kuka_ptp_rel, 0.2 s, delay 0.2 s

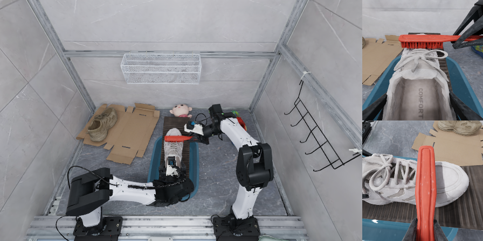R joints 11 106 86 -56 -48 -76, 358 -104 180, 3 77 -64, 100 2 7, 19. L joints -77 103 53 4 -71 -44, 246 -20 148, 97 1 -24, 1 -100 1, 77. Camera -129 -52 899, 65 -1 -76, 0 -100 1

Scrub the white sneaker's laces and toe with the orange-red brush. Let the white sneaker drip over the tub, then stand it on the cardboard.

R: PTP_REL {A1 0.11, A2 1.62, A3 0.64, A4 4.55, A5 1.24, A6 -1.13}
R: GRIP(0.0)
L: GRIP(36.5)
